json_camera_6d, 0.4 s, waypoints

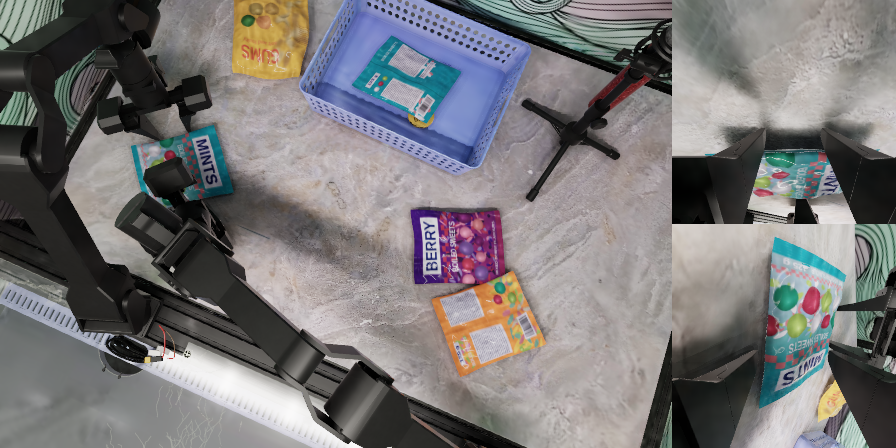R -249 -56 748, -26 -54 80, -29 -74 -60, 64. L -300 -169 792, 9 46 89, 96 -27 5, 52. Camera 761, 0 -18 -98
{"right": {"position": [-0.249, -0.056, 0.748], "rotation": [-0.920, 0.389, -0.039, -0.289, -0.745, -0.601], "gripper": 0.064}, "left": {"position": [-0.300, -0.169, 0.792], "rotation": [-0.261, -0.848, 0.462, 0.962, -0.270, 0.047], "gripper": 0.052}}

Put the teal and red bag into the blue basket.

{"right": {"position": [-0.255, -0.067, 0.750], "rotation": [-0.920, 0.389, -0.040, -0.288, -0.745, -0.602], "gripper": 0.065}, "left": {"position": [-0.300, -0.167, 0.793], "rotation": [-0.258, -0.850, 0.460, 0.963, -0.265, 0.050], "gripper": 0.052}}
